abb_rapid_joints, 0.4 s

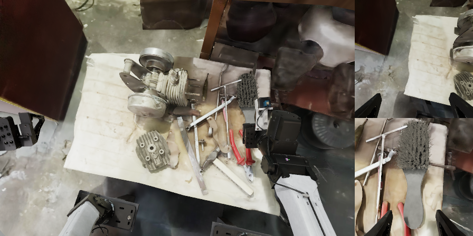R joints 6 82 49 -20 2 -11, 365 -195 99, 60 4 -80, 24 -96 13, 61. L joints 54 70 90 -83 21 34, 195 395 298, 55 13 -83, 25 -97 1, 95. Camera 146 17 751, 28 6 -96, 21 -98 0
T_ROB_R: MoveAbsJ [6.1,82.1,48.7,-19.9,1.6,-10.9], vmax, fine, tool0;
T_ROB_R: g_MoveTo 61.2;
T_ROB_L: MoveAbsJ [54.2,70.1,90.1,-82.6,21.4,33.6], vmax, fine, tool0;
T_ROB_L: g_MoveTo 94.6;

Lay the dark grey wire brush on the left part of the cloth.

T_ROB_R: MoveAbsJ [6.0,87.4,48.3,-12.9,2.2,-10.4], vmax, fine, tool0;
T_ROB_R: g_MoveTo 59.7;
